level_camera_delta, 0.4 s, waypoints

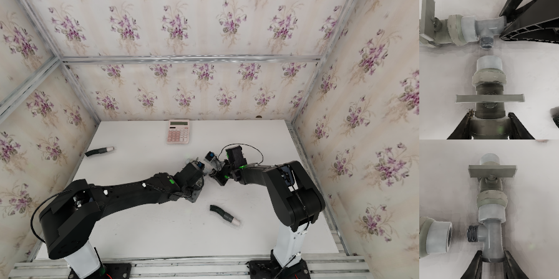R 19 765 437, -61 71 35, 52 2 86, 25. L -64 740 349, 21 87 44, 85 5 -52, 40. Camera 791, 1 77 64, 100 -1 0

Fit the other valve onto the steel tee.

R500500500500500500475 L501497501501501501460
